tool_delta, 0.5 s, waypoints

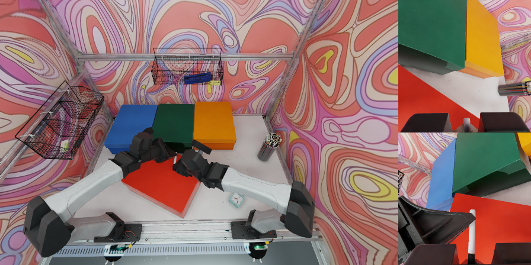R -105 658 342, -55 52 65, 70 71 3, 8. L -114 661 406, 53 55 64, 71 -71 3, 7. Camera 866, 0 77 64, 100 0 0

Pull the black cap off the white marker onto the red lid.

R472509476499500499492 L506500507500499500493
